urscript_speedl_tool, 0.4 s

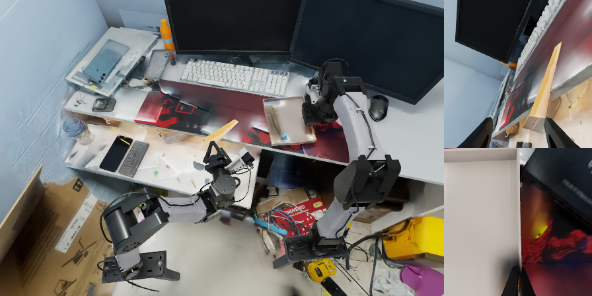R 294 727 512, -3 96 27, 100 1 8, 2. L -31 743 415, -14 0 99, 42 90 6, 58. Camera 936, -2 87 49, 100 2 0

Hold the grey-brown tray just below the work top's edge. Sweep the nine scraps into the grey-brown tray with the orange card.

speedl(in_tool([0.000, 0.000, 0.000, 0.00, 0.00, 0.00]), a=5) # right
rq_move(255) # right
speedl(in_tool([0.002, -0.001, 0.002, -0.01, -0.01, -0.01]), a=5) # left
rq_move(95) # left
